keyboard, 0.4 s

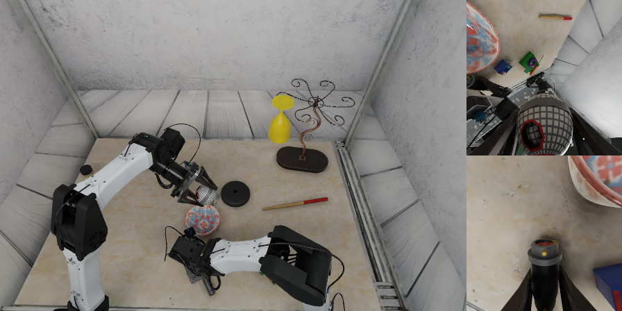R -110 880 301, -21 94 28, 88 5 48, 36. L -84 672 436, 79 52 -32, 61 -71 35, 64. Camera 895, 0 75 66, 100 1 0

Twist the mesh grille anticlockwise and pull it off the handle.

R> s1 z19 L> x10
